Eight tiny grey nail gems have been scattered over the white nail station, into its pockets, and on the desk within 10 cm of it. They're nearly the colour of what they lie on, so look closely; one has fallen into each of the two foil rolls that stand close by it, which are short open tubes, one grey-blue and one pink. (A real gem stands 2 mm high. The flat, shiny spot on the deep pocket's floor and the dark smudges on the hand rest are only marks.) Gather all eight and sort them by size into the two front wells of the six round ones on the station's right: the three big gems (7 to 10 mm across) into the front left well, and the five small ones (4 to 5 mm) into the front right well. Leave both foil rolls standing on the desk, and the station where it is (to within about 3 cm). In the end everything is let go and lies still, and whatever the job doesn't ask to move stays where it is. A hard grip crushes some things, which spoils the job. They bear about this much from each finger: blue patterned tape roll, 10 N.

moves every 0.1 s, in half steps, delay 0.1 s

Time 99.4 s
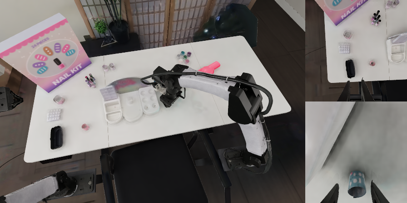C565 R525675330500600499567501574043 L392604299493589544599501514016

R509514493
R509512495
R509512495
R508510497
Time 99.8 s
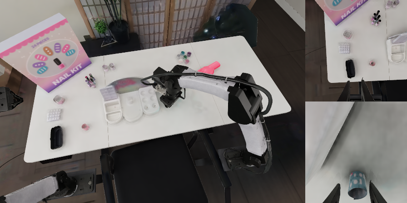C565 R526676329501600499567501574043 L392604299493589544599501514016

R504506498
R502504500
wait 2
R502502500500500500495
R502500500500500500495
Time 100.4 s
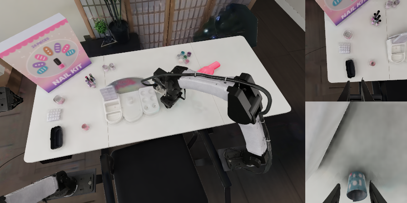C565 R526677329501600499567500574041 L392604299493589544599501514016

R500500500500500500495
R500498500500500500495
R500498502500500500495
R500498502500500500495
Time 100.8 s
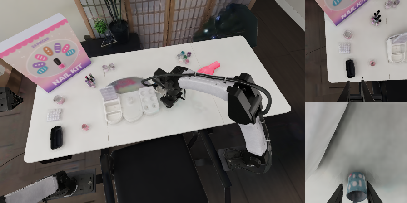C565 R526677329501600499567500574033 L392604299493589544599501514016

R500498500500500500495
R500498502500500500495
hold
hold
